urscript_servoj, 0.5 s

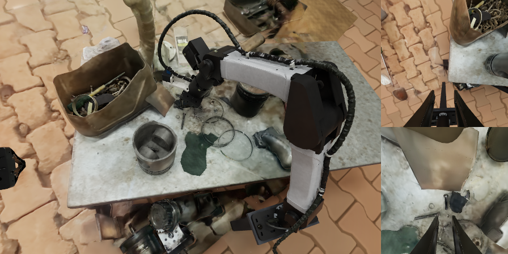R joints 21 124 96 -46 -11 -32, 436 -116 53, 18 27 -94, 82 -58 -1, 26. L joints -4 63 67 -69 -1 -2, 243 299 215, 41 -2 -91, -4 -100 0, 36. Camera 53 46 623, 43 -24 -87, -27 -96 13
servoj([0.3584, 2.1643, 1.6765, -0.8092, -0.1973, -0.5646]) # right
rq_move(185) # right
servoj([-0.0726, 1.1073, 1.1661, -1.2012, -0.0107, -0.0345]) # left
rq_move(158) # left

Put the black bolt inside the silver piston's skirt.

servoj([0.3643, 2.2347, 1.6798, -0.7435, -0.1937, -0.5583]) # right
rq_move(184) # right
rq_move(155) # left
